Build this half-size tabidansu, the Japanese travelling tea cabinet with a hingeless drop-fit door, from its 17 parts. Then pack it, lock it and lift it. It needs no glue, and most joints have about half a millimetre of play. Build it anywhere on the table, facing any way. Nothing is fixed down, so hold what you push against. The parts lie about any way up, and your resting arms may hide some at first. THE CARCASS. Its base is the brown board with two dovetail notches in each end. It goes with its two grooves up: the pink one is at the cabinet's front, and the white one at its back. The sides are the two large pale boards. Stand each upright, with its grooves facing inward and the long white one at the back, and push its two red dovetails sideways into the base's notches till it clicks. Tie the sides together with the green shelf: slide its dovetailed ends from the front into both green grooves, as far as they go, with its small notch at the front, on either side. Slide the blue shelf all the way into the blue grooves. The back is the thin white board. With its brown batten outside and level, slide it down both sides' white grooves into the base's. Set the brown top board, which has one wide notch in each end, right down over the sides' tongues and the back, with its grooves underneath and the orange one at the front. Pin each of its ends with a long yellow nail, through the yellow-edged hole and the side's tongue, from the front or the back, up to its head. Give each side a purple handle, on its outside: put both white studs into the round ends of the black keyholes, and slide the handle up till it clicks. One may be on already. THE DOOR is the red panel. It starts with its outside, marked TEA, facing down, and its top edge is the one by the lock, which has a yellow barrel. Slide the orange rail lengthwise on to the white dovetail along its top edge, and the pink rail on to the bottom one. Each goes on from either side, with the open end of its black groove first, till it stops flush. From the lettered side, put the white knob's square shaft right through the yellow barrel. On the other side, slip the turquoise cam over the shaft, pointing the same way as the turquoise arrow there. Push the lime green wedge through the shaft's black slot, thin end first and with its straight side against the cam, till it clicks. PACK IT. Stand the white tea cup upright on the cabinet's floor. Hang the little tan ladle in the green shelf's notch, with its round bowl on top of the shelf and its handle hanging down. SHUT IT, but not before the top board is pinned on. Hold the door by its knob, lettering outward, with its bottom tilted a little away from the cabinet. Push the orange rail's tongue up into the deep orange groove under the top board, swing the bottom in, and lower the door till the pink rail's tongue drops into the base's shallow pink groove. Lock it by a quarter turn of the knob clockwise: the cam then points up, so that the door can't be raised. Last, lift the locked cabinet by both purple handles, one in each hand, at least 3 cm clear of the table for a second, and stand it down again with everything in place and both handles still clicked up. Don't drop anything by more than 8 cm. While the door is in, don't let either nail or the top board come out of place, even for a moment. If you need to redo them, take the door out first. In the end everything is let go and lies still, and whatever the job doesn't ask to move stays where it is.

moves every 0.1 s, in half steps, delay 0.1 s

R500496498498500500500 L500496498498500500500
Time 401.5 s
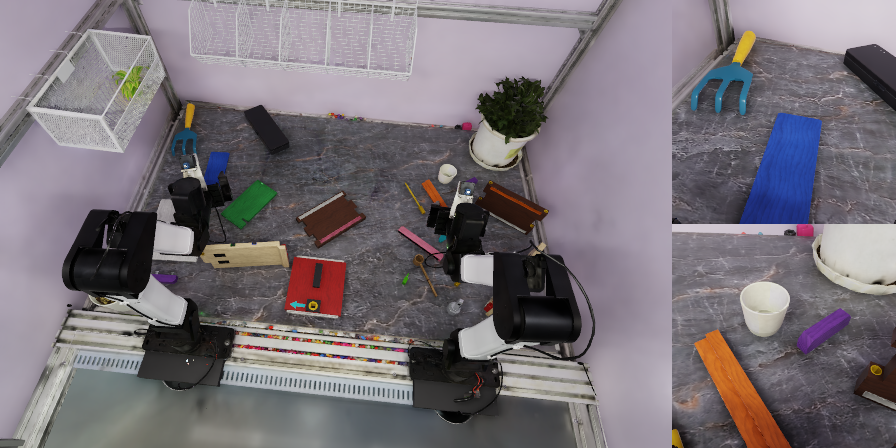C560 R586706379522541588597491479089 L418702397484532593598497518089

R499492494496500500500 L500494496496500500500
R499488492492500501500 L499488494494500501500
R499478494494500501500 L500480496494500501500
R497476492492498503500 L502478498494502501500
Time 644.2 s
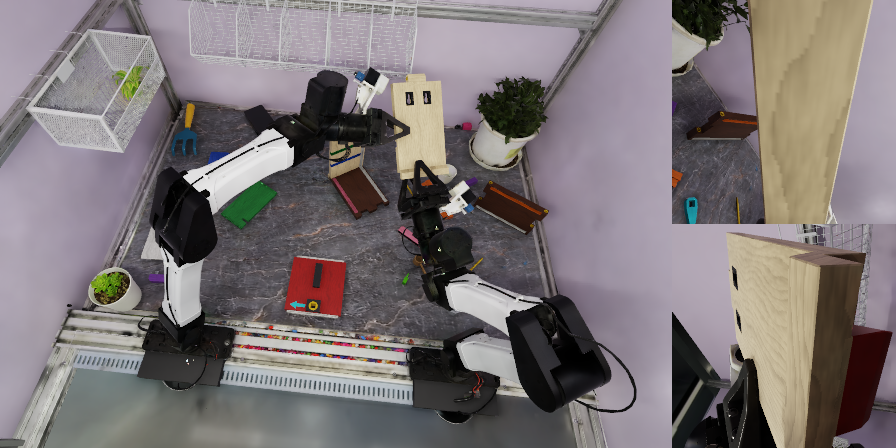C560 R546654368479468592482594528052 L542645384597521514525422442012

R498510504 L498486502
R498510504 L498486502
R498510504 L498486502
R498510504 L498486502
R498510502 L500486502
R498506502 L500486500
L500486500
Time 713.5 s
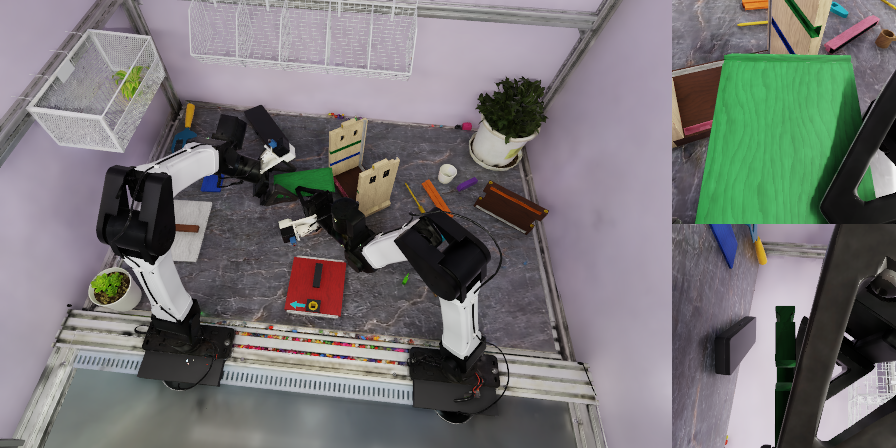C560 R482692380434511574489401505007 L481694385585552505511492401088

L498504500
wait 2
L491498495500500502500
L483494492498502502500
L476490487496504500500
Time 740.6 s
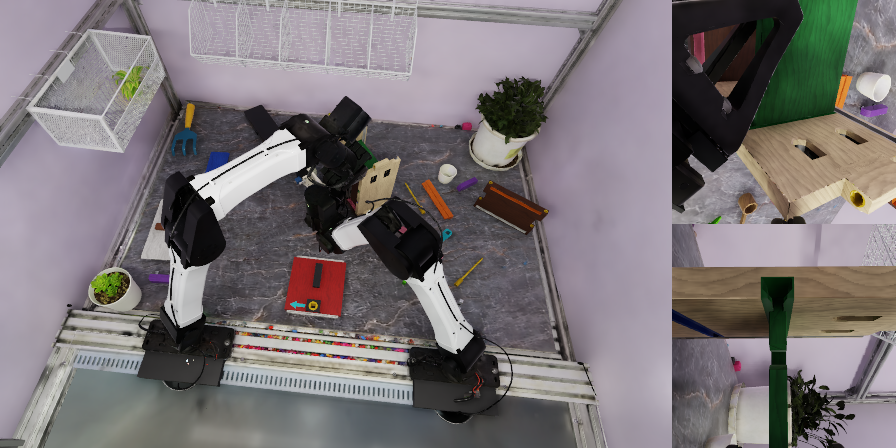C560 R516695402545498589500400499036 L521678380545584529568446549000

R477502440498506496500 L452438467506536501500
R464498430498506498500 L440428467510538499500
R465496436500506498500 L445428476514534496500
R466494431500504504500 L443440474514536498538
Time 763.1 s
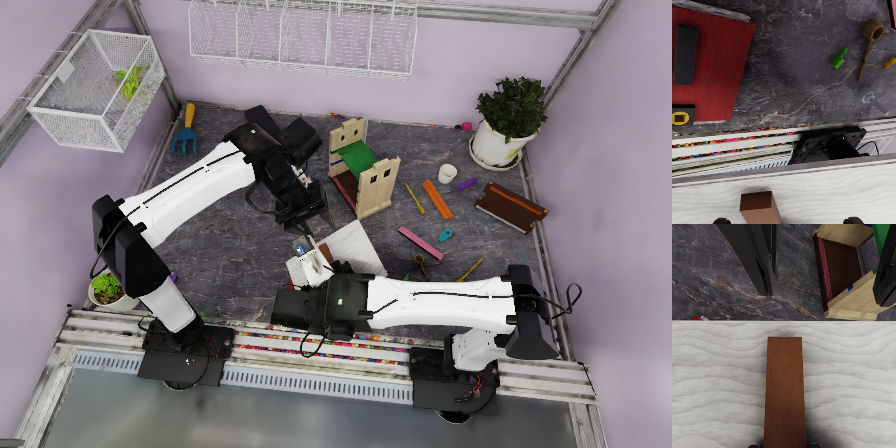C560 R504678323497564576584460537018 L499674342549585481587455522047

R553458454479496514490 L524496586557520502500
R560444447472492523490 L526494584559520503500
R564432463470494534490 L525494582557520504500
R563430473470494540490 L529492579557520504500
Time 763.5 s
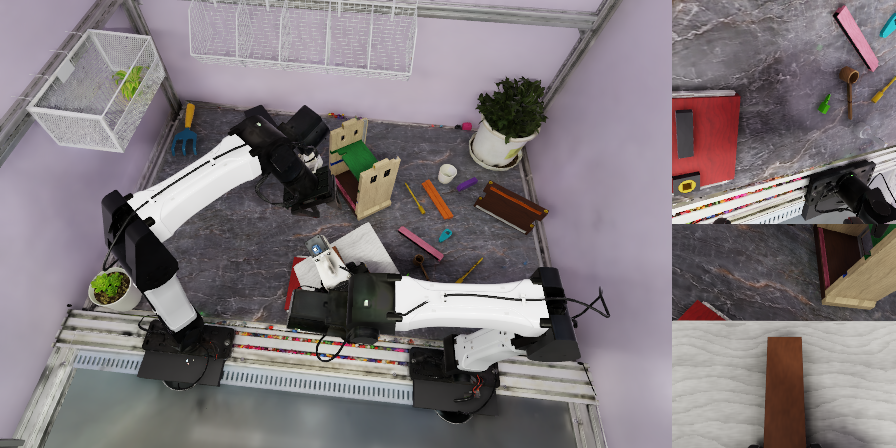C560 R510671318492569572585468541018 L502673353548588499588452503047

R546450481475496531490 L525492562545516503500
R545456491475496531490 L525492564546516501500
R542454495474494535490 L528488567548518501500
R532466496477494529490 L525488558542514501500
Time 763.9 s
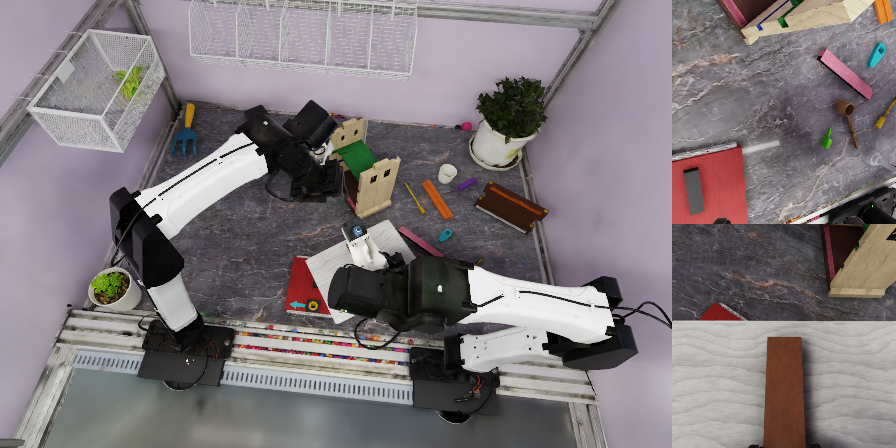C560 R519662317479573565589487543018 L506672361548587512588454486047

R530454499478492537490 L529488561544516501500
R525452503476490541490 L532486567550518500500
R526448515473490549490 L537482576556520500500
R518436518476486559490 L537480582560520499500
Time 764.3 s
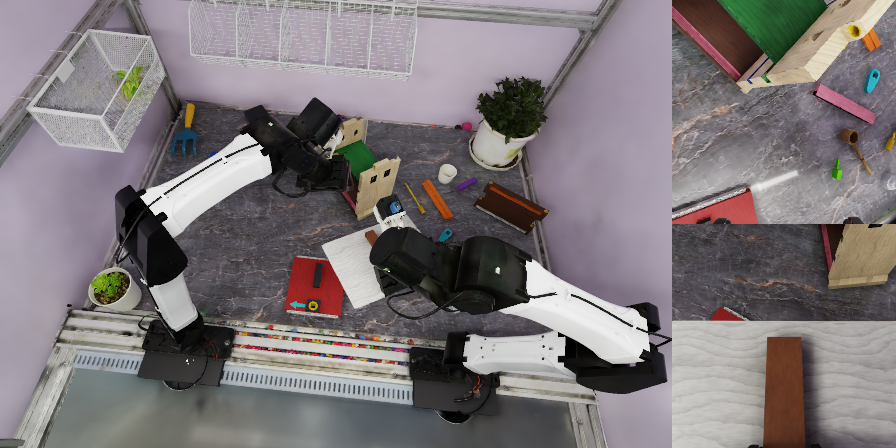C560 R529655321471576559592505538018 L509671368549584525586459471047

R502432522481480565490 L539484582561520501500
R487430526483474566490 L537486580561520503500
R478428535488470570490 L537492578561520503500
R470424542494468571490 L535492577559520503500
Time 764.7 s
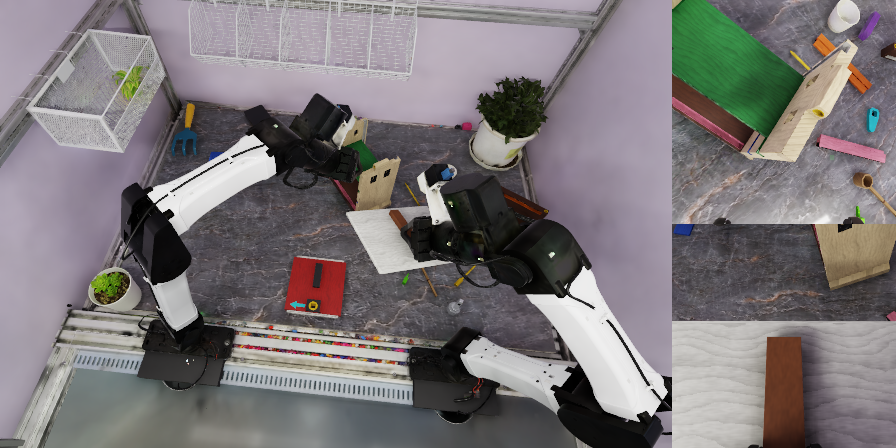C560 R539649329458573553591533526018 L514668379552575540582468453047

R458436523503466558490 L527494557545514503500
R457440529504466556490 L524492554540512501500
R464440540505470558490 L520494548538512502500
R478440539508478549490 L515498543532508500500
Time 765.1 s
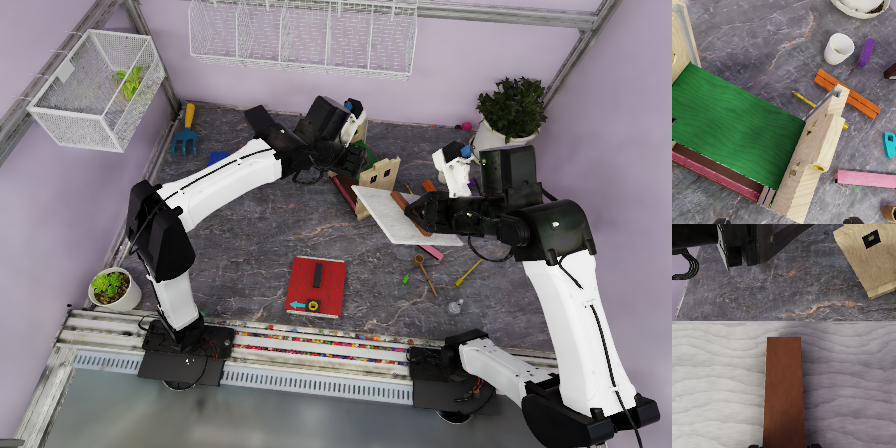C560 R540645337441565547580555524018 L518668385556567549578479440047

R479440549508480549490 L514502539528508501500
R476440551508478553490 L514500537526508499500
R481442548508482549490 L512500531522506500500
R482448558508484549490 L508504531520504500500
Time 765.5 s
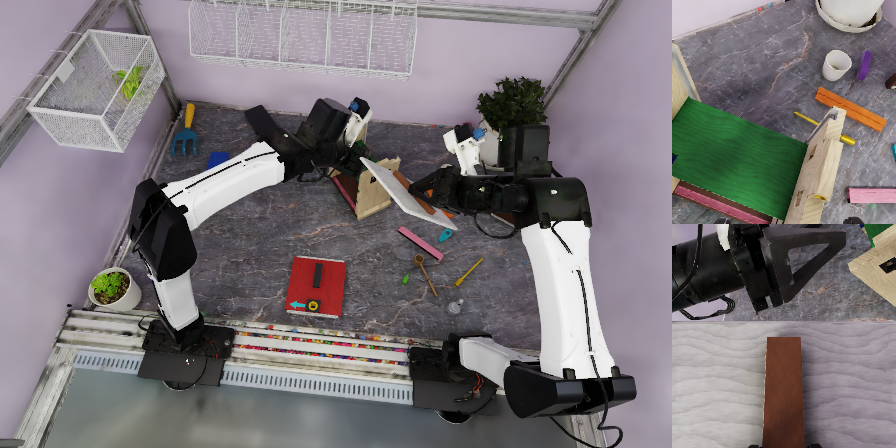C560 R541642347429555544568570521018 L521667388558562553574486434047

R481446563506484550490 L506506532518504500500
R483444564508486549490 L506508532516502500500
R486446572506488550490 L502512532514502500500
R484448574506490550490 L501516530512500501500
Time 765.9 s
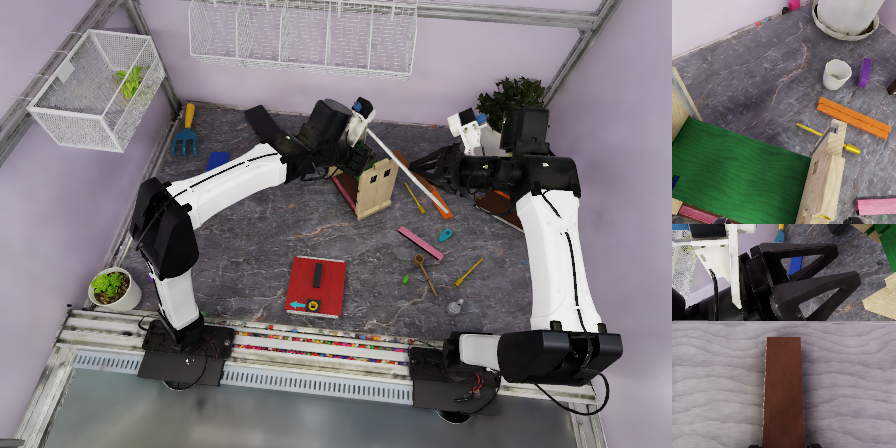C560 R542641359421544542555582516018 L523667390560559555572490431047

R485448578506490550490 L497516530512500501500
R486452554508488539490 L499514526510500501500
R488456554506488538490 L496510523508500501500
R488460558504488540490 L496506519508498499500
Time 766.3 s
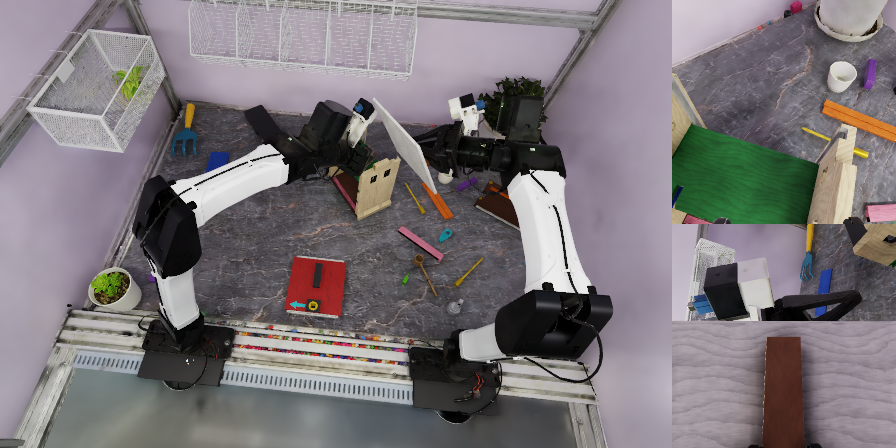C560 R541640371416532543540591512018 L523669392560558555571493430047

R488464572501490542490 L496504519508498499500
R490470555502490536490 L496504517506498499500
R488478554502490532490 L496504517506498499500
R486480556503488530490 L496506515
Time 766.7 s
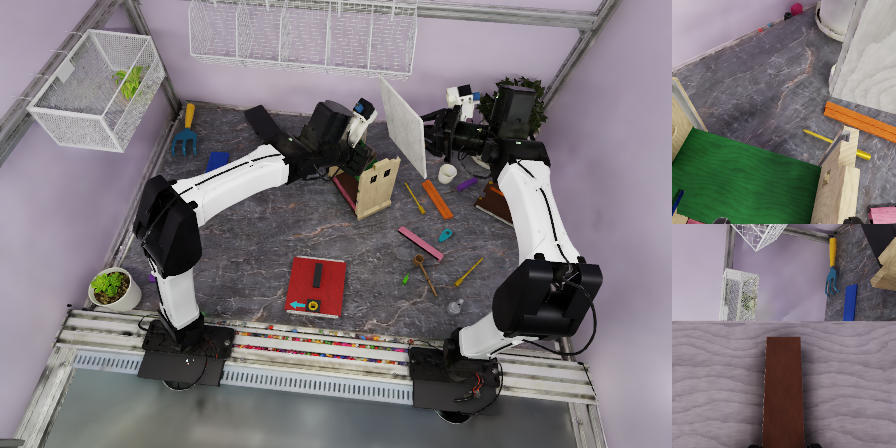C560 R541640384413521545526596507018 L523669393560557556571494430047

R483486566504488532490 L497506510
R484500572503488530490 L499504506
R482502568505490528490
R476496555509490523490
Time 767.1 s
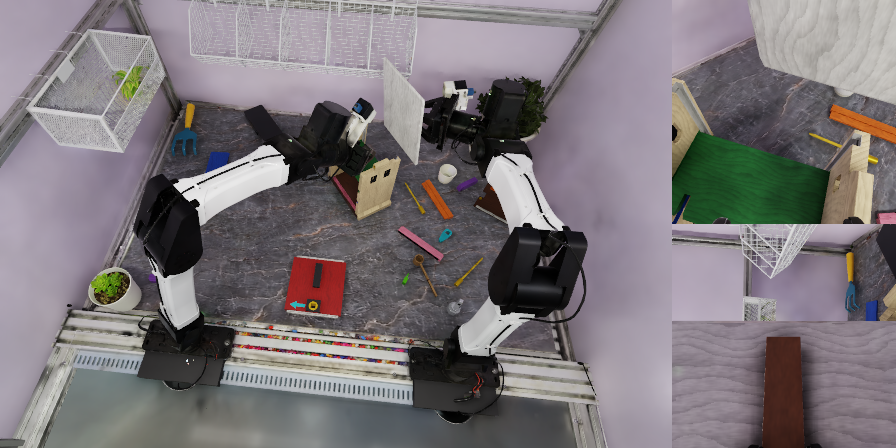C560 R542643398412511547513599501018 L523670394560556557571495430047

R471494546508488519490
R470492538510488515490
R475482525513490511490
R476482517515490508490
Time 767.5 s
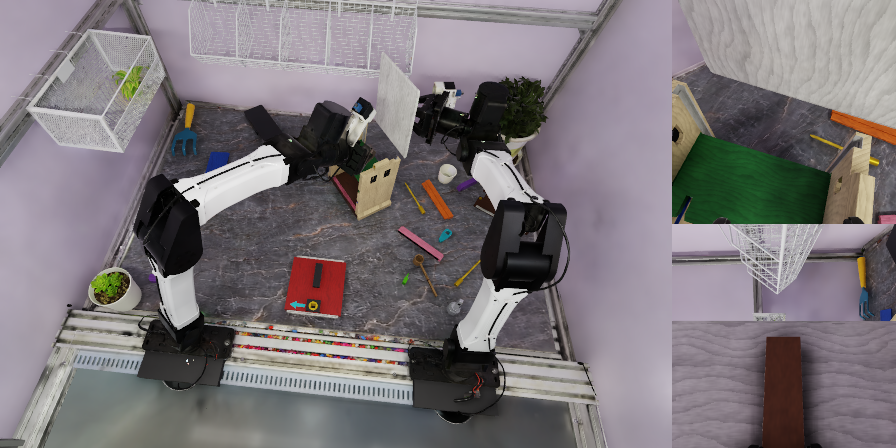C560 R540649408411505546503600496018 L523670394560556558572495430047

R477482511515488506490
R477486511515488504490
R478488502514488502490
R481492494512488501490
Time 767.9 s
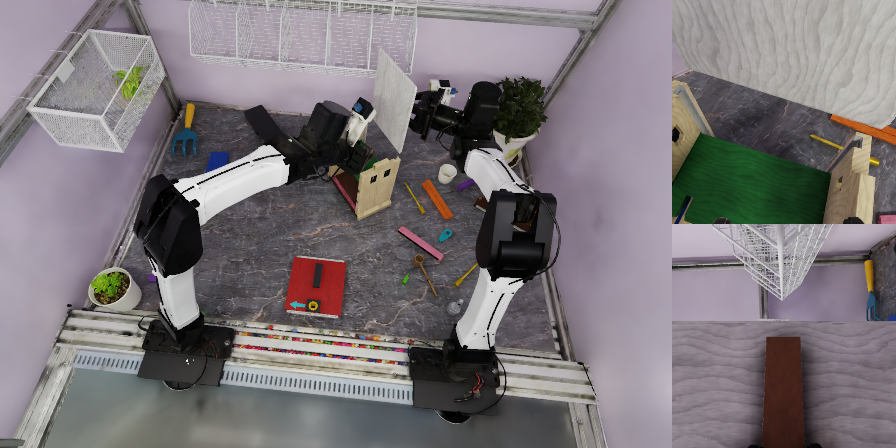C560 R539650413411502546500600496018 L523670394560556558572495430047

R483490488514490500490
R483494488514490500490
R483498488512488499490
R481508490510488499490
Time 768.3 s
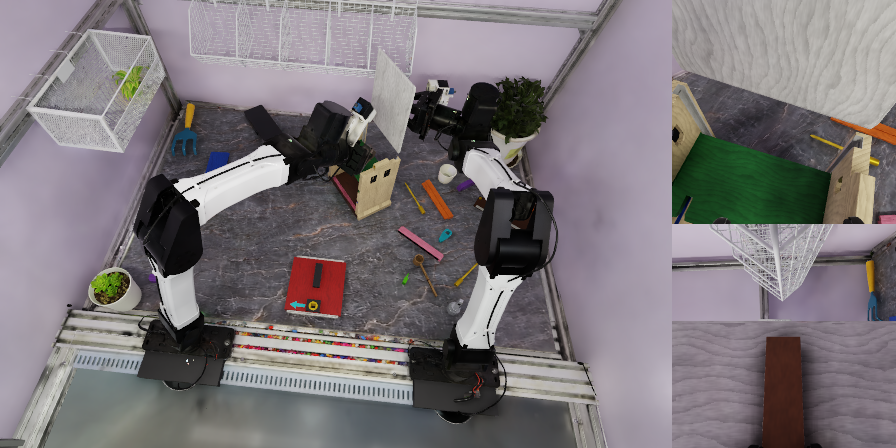C560 R538651413411501546500600497018 L523670394560556558572495430047

R481514490508488499490
R483508488510488499490
R482500484510488499490
R484494482512488499490
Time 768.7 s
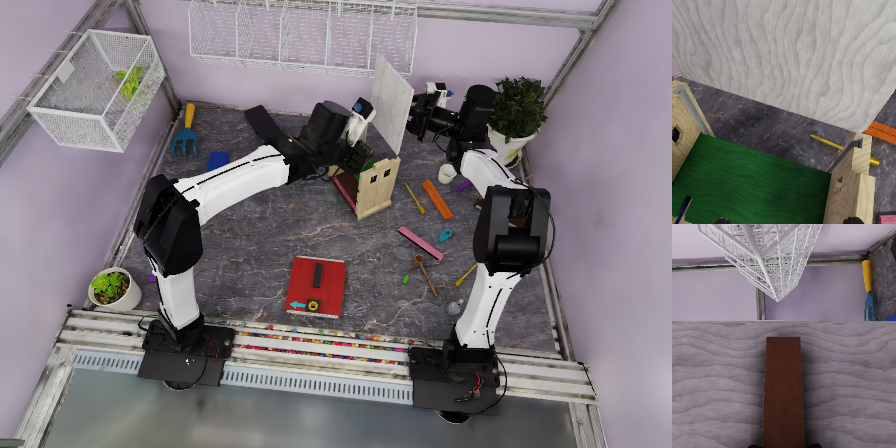C560 R538654414411502545500600496018 L523670394560556558572495430047

R484494482512488499490
R484494482512488499490
R484494482510488499490
R486496483510490499490
R488500487506492499490
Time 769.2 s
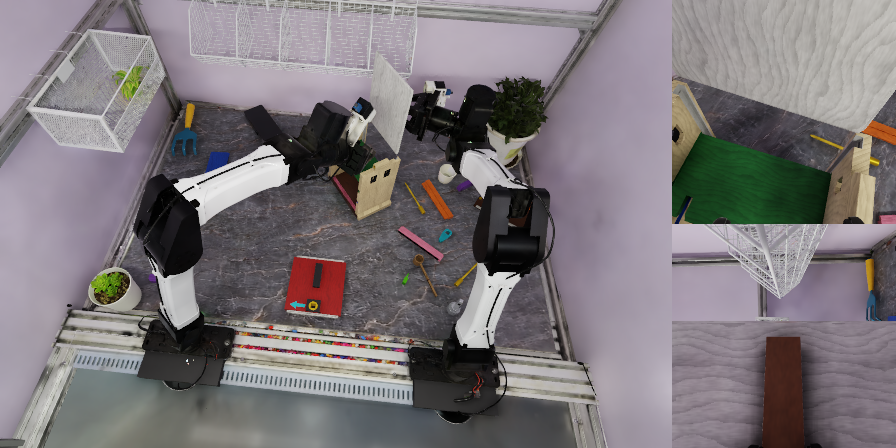C560 R537653414410500544500600499018 L523670394560556558572495430047

R495502492
hold
hold
R502504502
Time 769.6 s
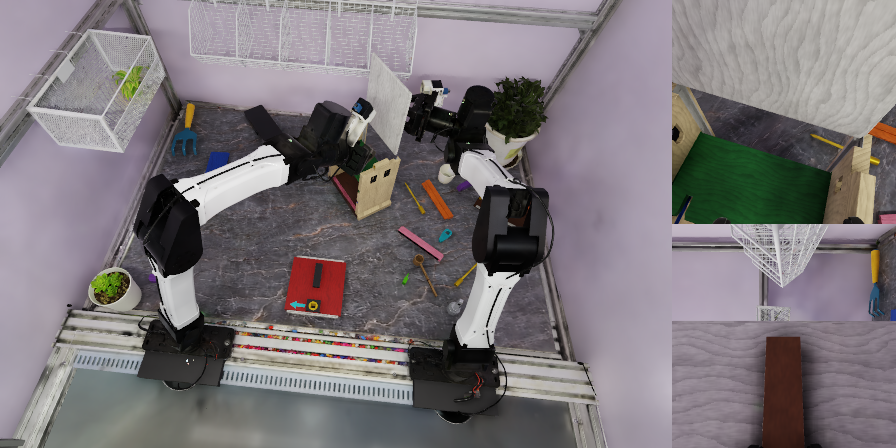C560 R536652412409499540500600502018 L523670394560556558572495430047

R502504502
R502504502
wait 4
R502502502
R502504502496502498490
R502506502
R502506502
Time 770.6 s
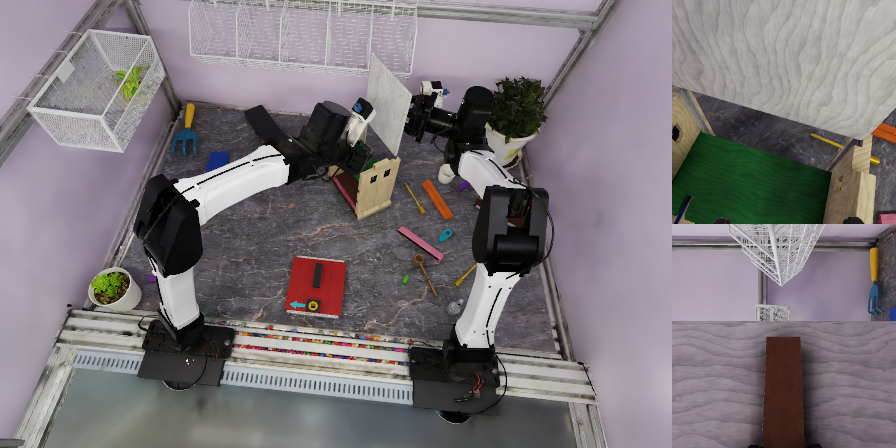C560 R535653412408500540500600500018 L522670394560556558572495430047

R502502502
R502502502
R502502502
R502504502
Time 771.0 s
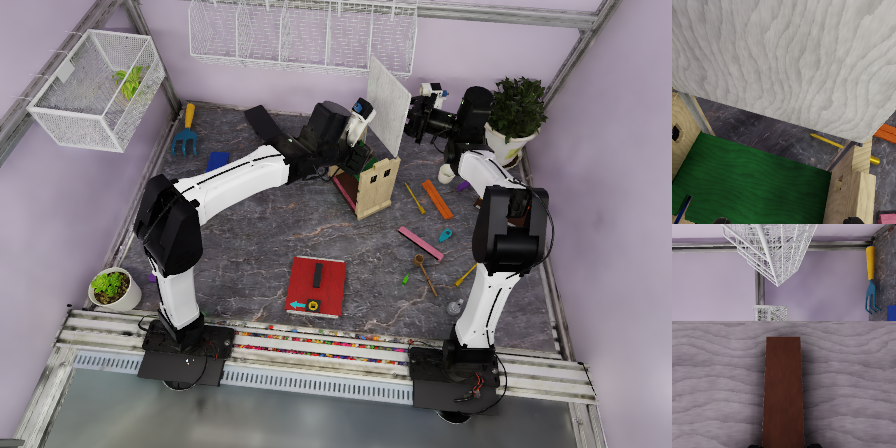C560 R535654412408501540500600499018 L522670394560556558572495430047

R502504502
hold
hold
hold
hold
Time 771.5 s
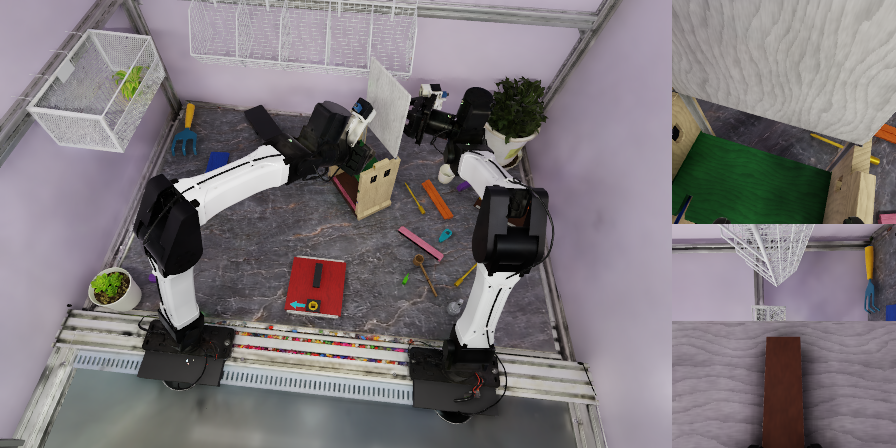C560 R536654412408501540500600499018 L522670394560556558572495430047

hold
hold
hold
hold
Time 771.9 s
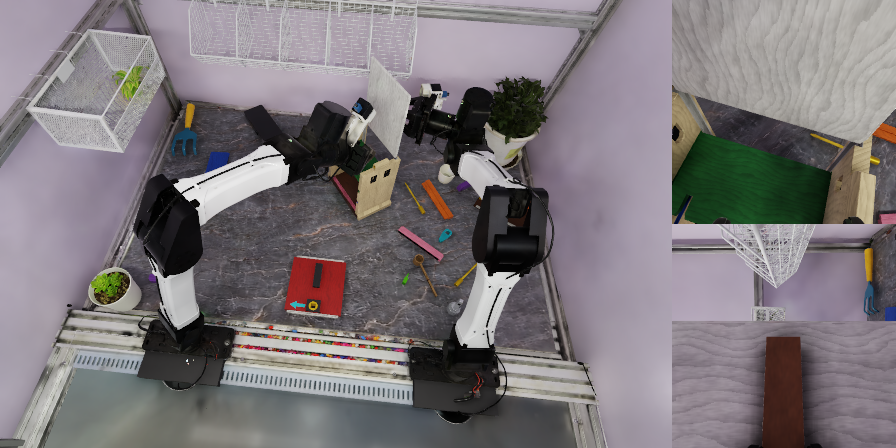C560 R536654412409501541501600499018 L522670394560556558572495430047

R500502500502500500490
R500504500
R500504500
R502504500
R502502500
hold
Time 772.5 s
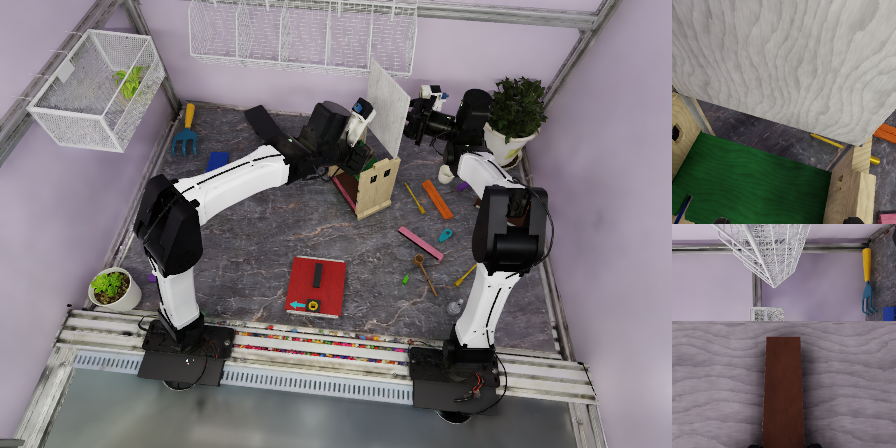C560 R536656412409501541501600499018 L522670394560556558572495430047

R500500498
R498502498
R496502498
R498502498
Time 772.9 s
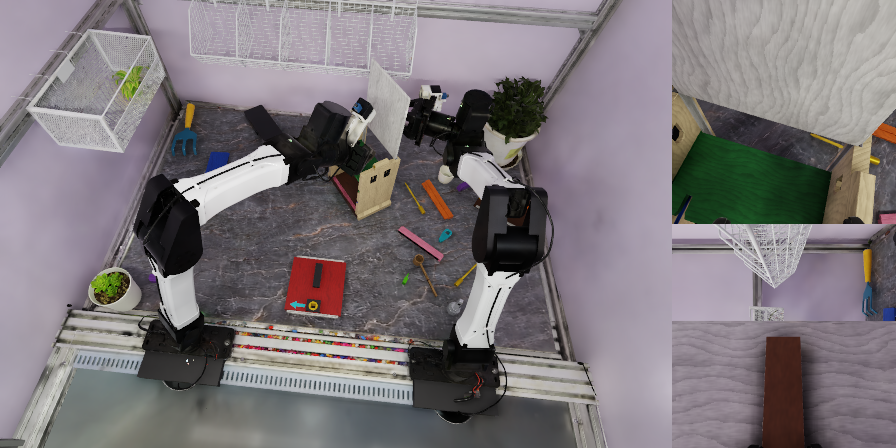C560 R536656412409501541501600500018 L522670394560556558572495430047

R500502500
R502504502
R502506502
R500508500
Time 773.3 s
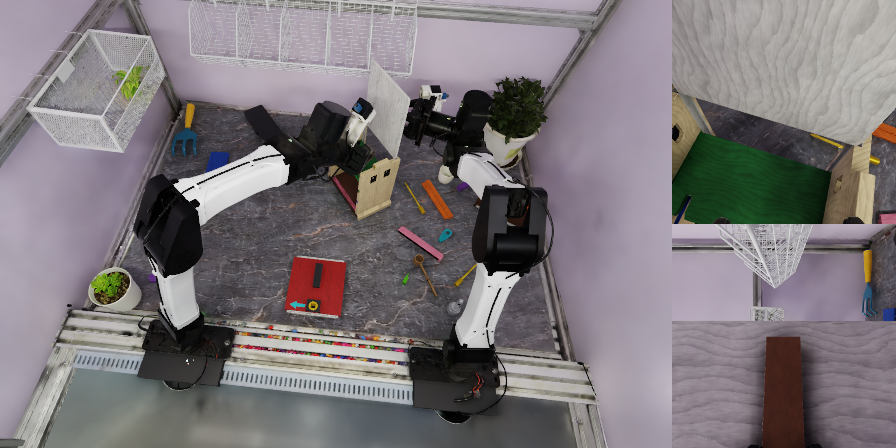C560 R536656412409501541501600500018 L522670394560556558572495430047

R498508498
R498508498
R498510496
R498510498
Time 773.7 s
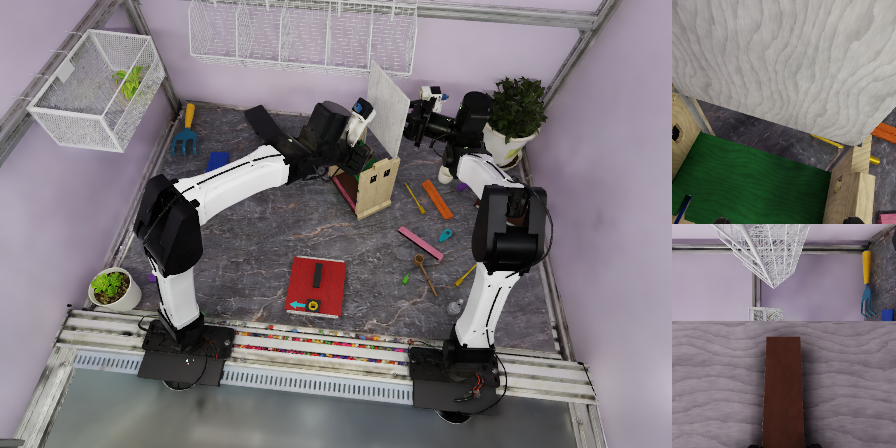C560 R536657412409501541501600501018 L522670394560556558572495430047

R500512500
R502512500
R502514502
R500516500
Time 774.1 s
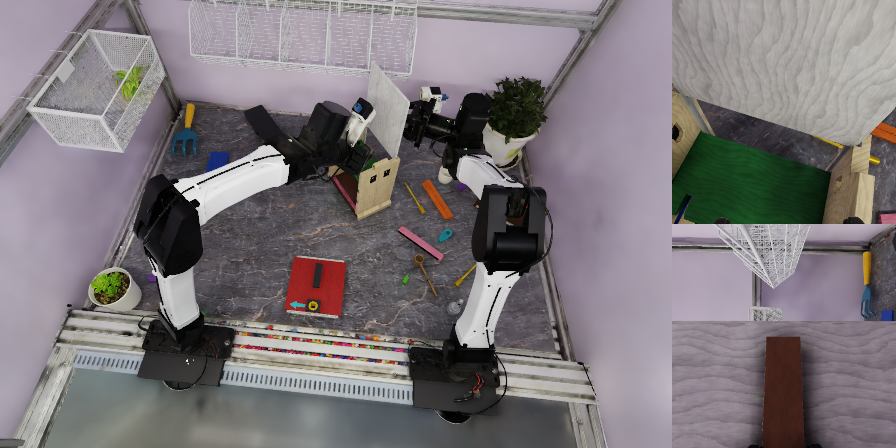C560 R536657412409500541501600502018 L522670394560556558572495430047

R498516500
R498514498
R498508500
R498506500
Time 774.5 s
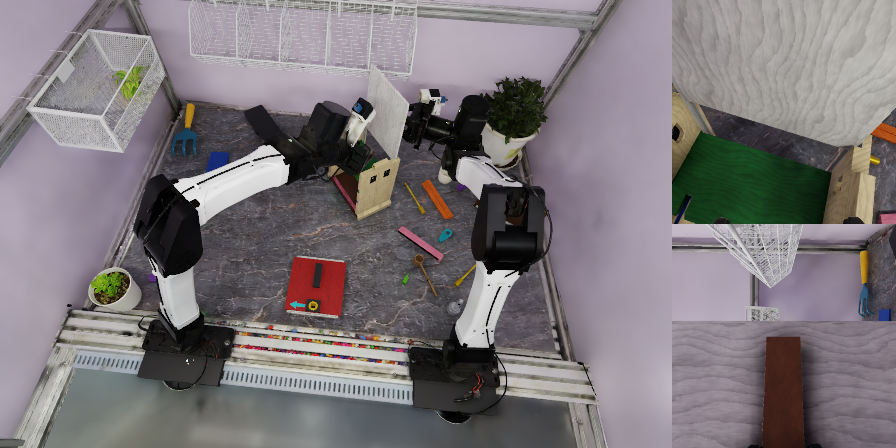C560 R536659412409500541501600501018 L522670394560556558572495430047

R500504500
R500504500
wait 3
R500508502498498502490
R500514504
R500514504496498504490
R500514500
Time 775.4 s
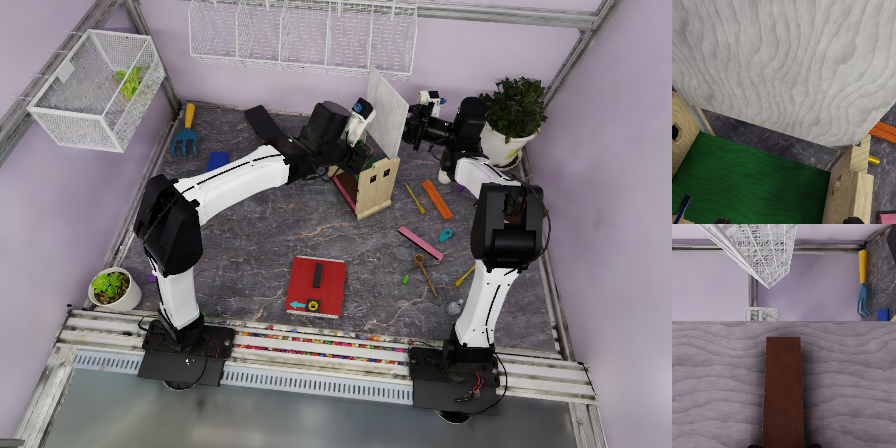C560 R536661413409500541500600500018 L522670394560556558572495430047

R500508496
R500504496
R500506496
R500512498
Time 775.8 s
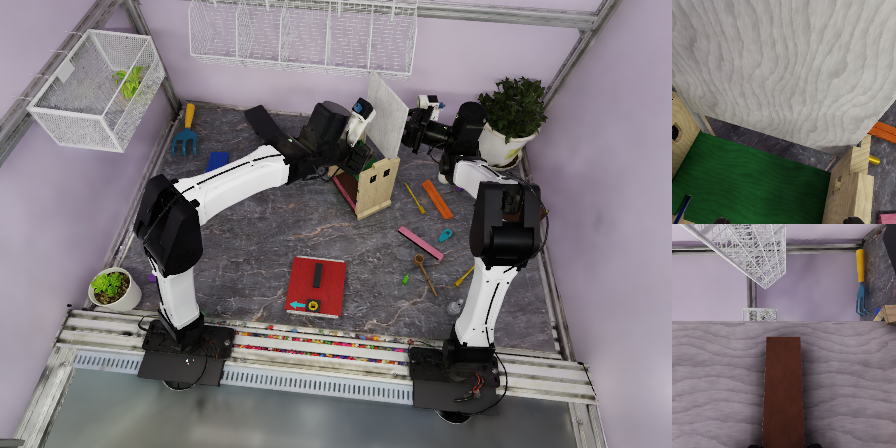C560 R536663413409500541499600499018 L522670394560556558572495430047

R498512498
R498514498
R500512498
R500512498
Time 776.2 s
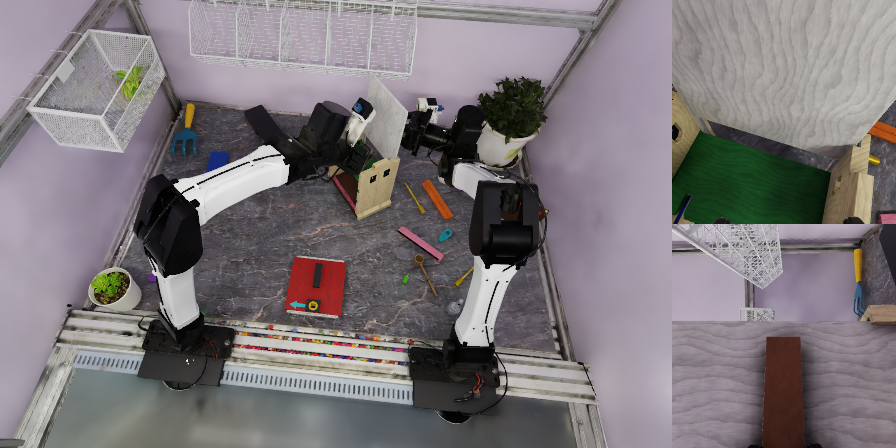C560 R536666413409500541499600499018 L522670394560556558572495430047

R500514498
R500516498
R500514498
R498516498
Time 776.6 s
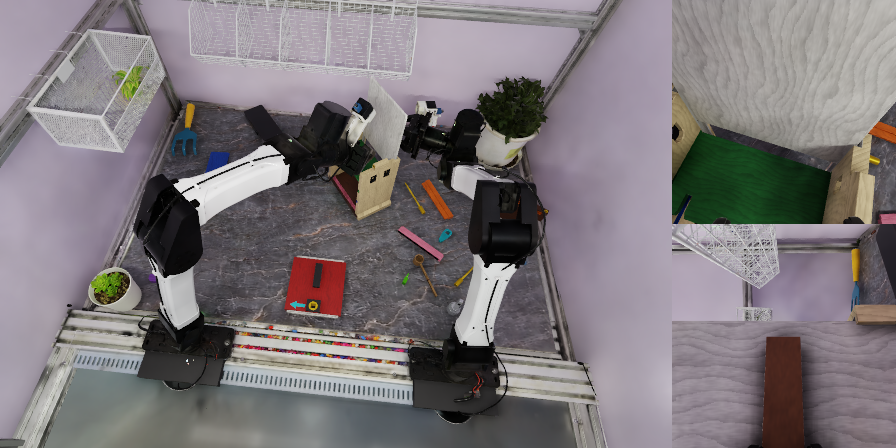C560 R536668413409499541499600500018 L522670394560556558572495430047

R498516498
R498516500
R498516500
R498518500
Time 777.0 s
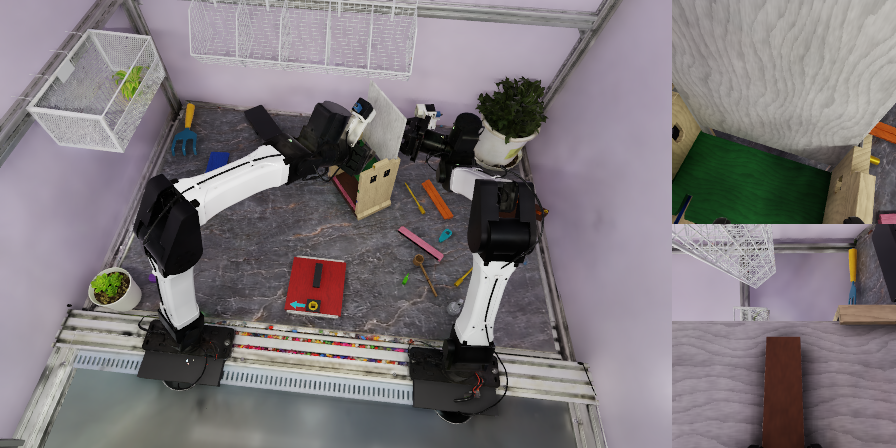C560 R536670412409499540499600500018 L522670394560556558572495430047

R498518498
R500520498
R500520500
R498520500
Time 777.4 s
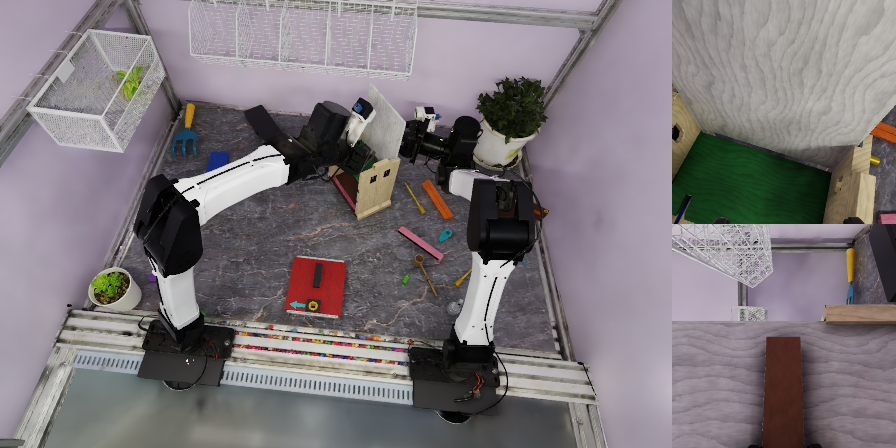C560 R536672412409499540499600500018 L522670394560556558572495430047

R498520500
R500520500
R498518500
R498520500
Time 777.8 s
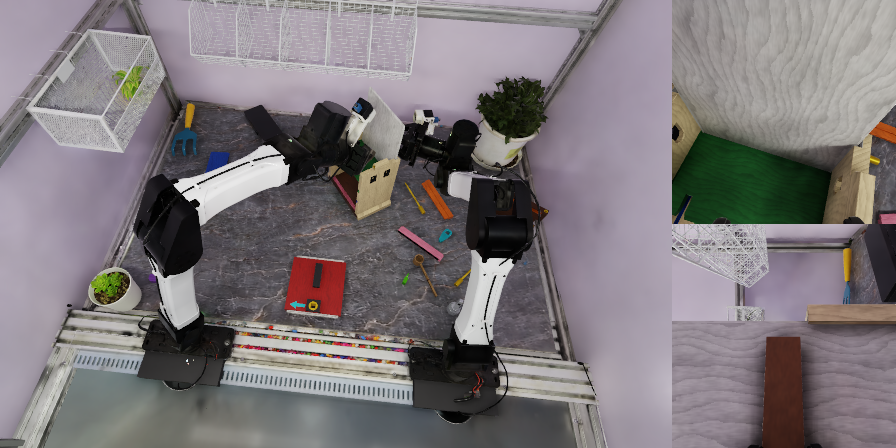C560 R536675412408499540499600500018 L522670394560556558572495430047

R500520500
R500518500
R498520500
R500520500
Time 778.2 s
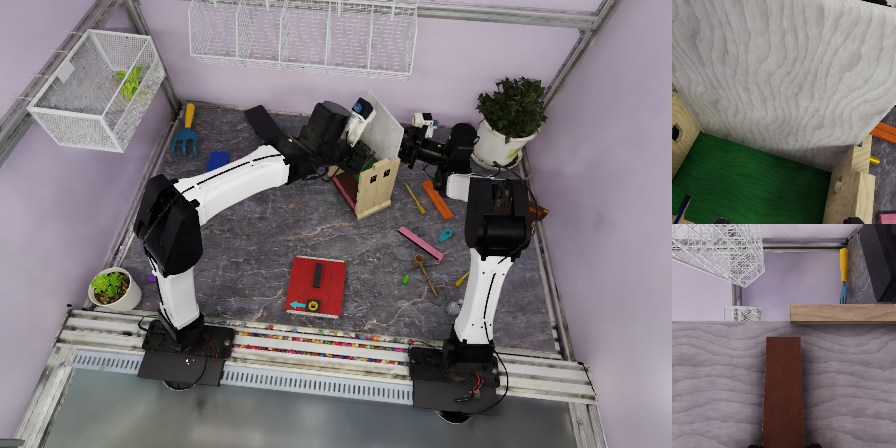C560 R536678412408499540499600500018 L522670394560556558572495430047

R500518500
R500514500
R500508500
R500504500
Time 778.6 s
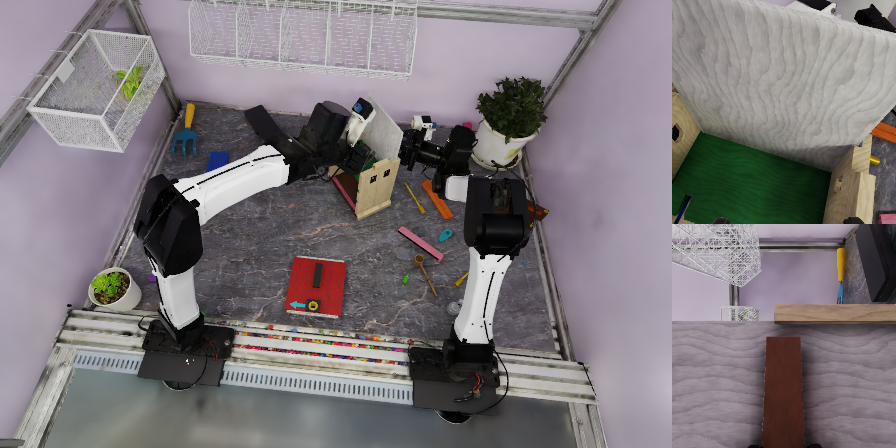C560 R536680412408499540499600500018 L522670394560556558572495430047

R500504500
R500504500
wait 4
R498508500500500498490
R498514502
R496518502
R496520502
R496520502
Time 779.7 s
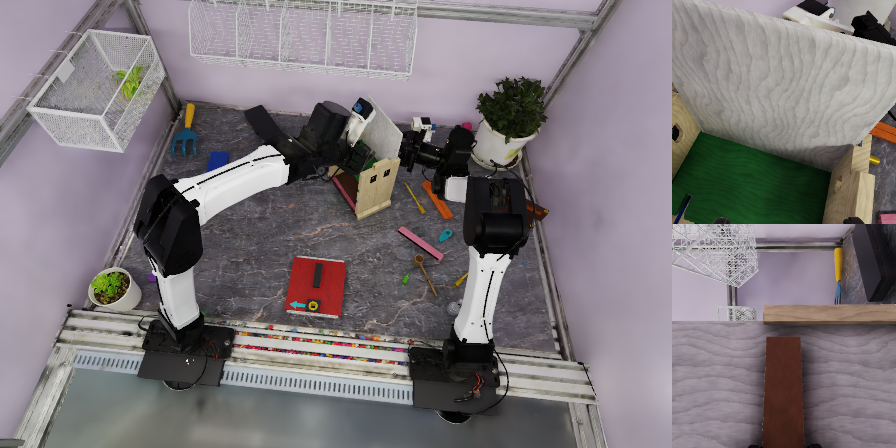C560 R536682412408500540499600500018 L522670394560556558572495430047

R498516500
R498518500
R498516500
R498516500
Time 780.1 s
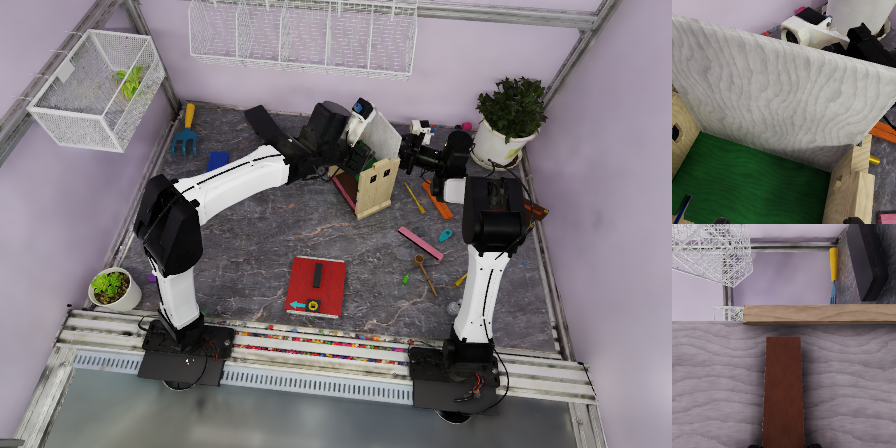C560 R536684412408500540500600500018 L522670394560556558572495430047

R498516500
R498516500
R498514500
R498514500
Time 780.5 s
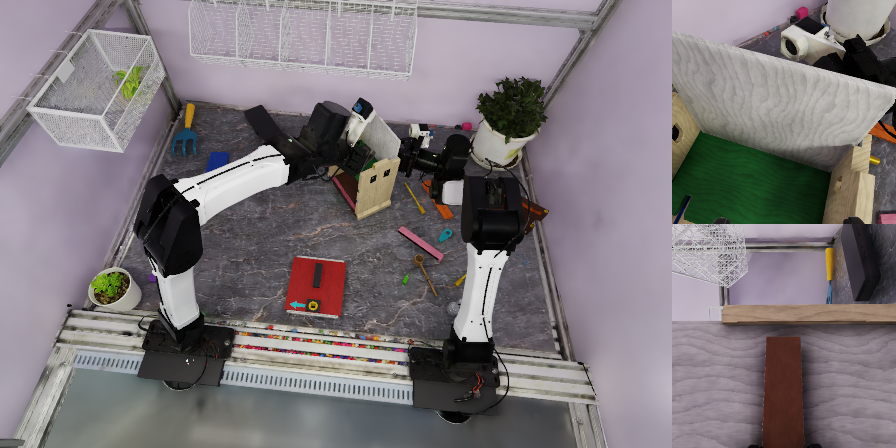C560 R536687412408500540500600499018 L522670394560556558572495430047

R498514500
R498512500
R498512500
R498512500
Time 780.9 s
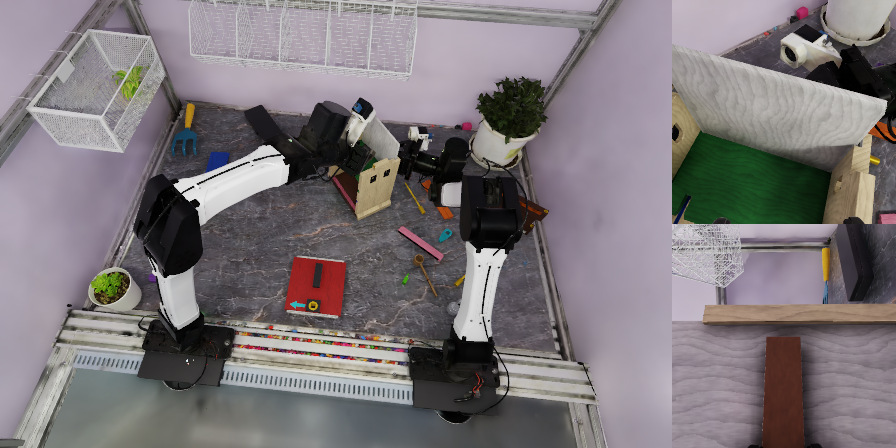C560 R536690412408500540500600499018 L522670394560556558572495430047

R498512500
R498514500
R498514500
R498512500
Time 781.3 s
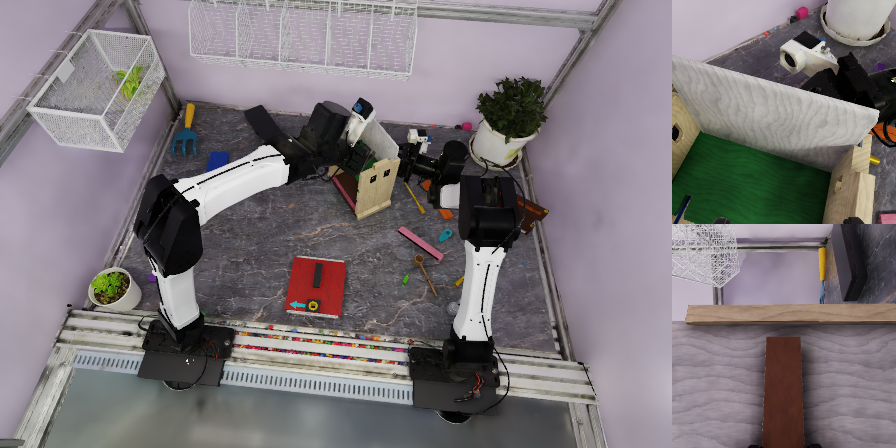C560 R536693412408500540500600499018 L522670394560556558572495430047

R498512500
R498512500
R498512500
R498512500
